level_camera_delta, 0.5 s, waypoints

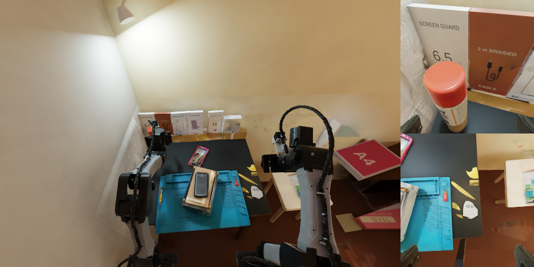R 291 576 371, -2 88 48, 100 0 3, 93. L -246 694 648, -28 35 89, 95 0 30, 92. Camera 899, -1 73 69, 100 1 0

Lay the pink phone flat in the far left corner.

R500500500 L570560490471527503501
